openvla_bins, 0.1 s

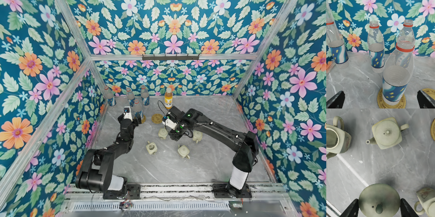R 69 158 791, -19 48 86, 64 -60 48, 52. L -213 36 876, -12 -64 76, 99 -10 7, 92. Camera 888, -1 -63 -78

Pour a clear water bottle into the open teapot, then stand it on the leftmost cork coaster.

108 129 126 128 121 118 112 107 119 131 128 124 122 254
